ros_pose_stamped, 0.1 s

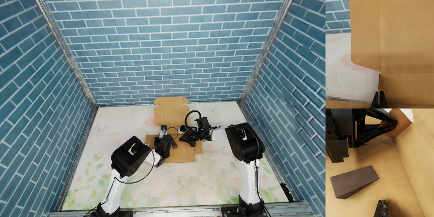R 410 -61 16, 18 80 -57, 98 -21 1, 0. L 450 60 45, 96 7 -28, 5 -100 -7, 2. Camera -115 43 857, 69 0 -72, -3 -100 -3
right_pose: {position: {x: 0.4097, y: -0.0606, z: 0.0159}, orientation: {x: -0.687, y: -0.558, z: -0.364, w: 0.290}}
right_gripper: {position: 0.0000}
left_pose: {position: {x: 0.4500, y: 0.0601, z: 0.0447}, orientation: {x: -0.801, y: -0.001, z: -0.597, w: 0.044}}
left_gripper: {position: 0.0022}

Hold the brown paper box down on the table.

right_pose: {position: {x: 0.4087, y: -0.0616, z: 0.0132}, orientation: {x: -0.695, y: -0.556, z: -0.353, w: 0.286}}
left_pose: {position: {x: 0.4490, y: 0.0619, z: 0.0466}, orientation: {x: -0.796, y: -0.017, z: -0.603, w: 0.051}}
left_gripper: {position: 0.0000}
